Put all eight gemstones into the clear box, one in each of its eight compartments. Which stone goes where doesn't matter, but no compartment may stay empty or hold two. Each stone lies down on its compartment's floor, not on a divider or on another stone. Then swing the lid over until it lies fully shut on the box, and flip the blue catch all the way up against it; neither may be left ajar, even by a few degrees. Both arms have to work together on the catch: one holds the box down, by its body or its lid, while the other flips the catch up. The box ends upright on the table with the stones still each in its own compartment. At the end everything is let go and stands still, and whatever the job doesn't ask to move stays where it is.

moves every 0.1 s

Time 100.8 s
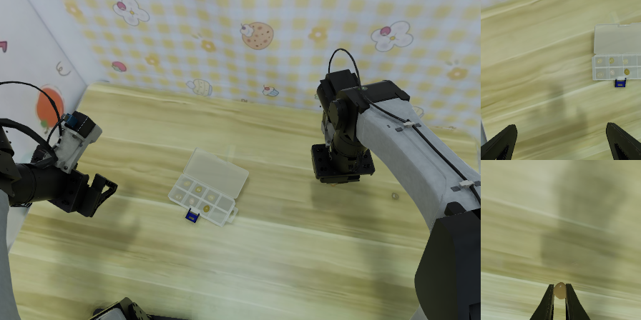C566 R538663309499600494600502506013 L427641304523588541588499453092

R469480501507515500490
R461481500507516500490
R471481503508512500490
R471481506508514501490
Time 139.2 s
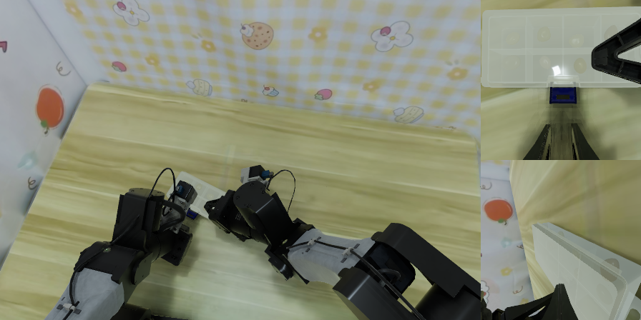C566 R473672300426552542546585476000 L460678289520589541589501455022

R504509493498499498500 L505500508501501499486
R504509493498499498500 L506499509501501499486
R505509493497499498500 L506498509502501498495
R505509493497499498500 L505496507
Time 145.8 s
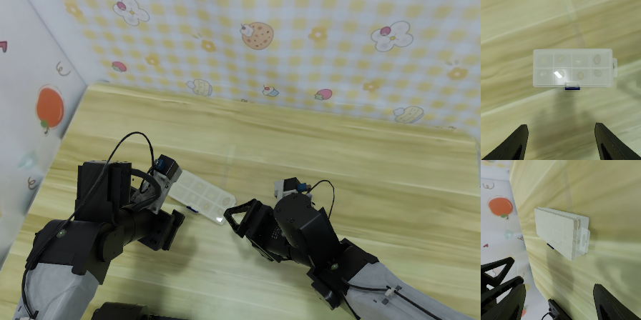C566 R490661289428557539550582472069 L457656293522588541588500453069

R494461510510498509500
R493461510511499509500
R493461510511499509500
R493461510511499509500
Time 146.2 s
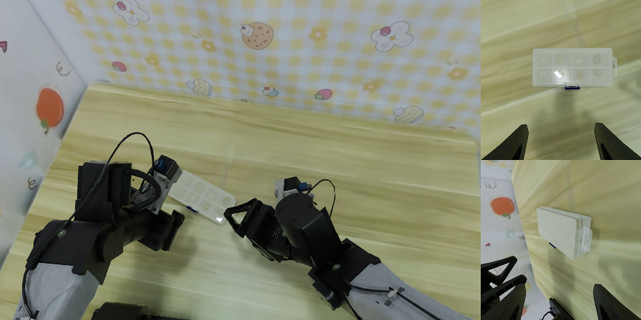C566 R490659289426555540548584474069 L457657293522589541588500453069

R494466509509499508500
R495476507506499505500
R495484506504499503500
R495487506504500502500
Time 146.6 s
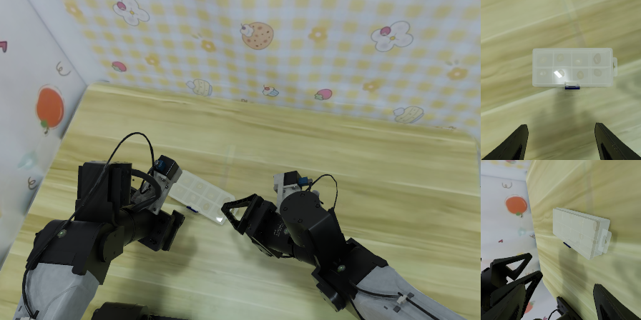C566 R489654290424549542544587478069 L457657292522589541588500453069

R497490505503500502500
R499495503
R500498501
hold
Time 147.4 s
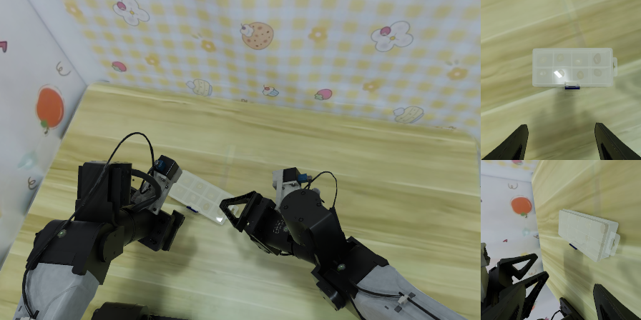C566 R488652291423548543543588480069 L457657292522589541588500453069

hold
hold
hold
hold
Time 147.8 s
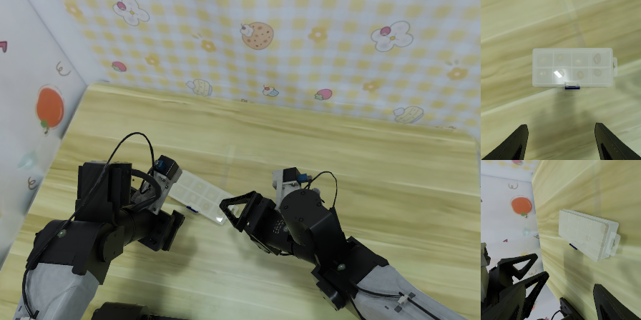C566 R488652291423547543543588480069 L457657292522589541588500453069

hold
hold
hold
hold
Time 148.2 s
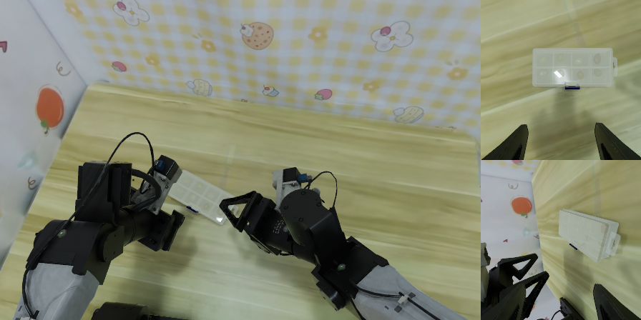C566 R488652291423547543543588480069 L457657292522589541588500453069

done
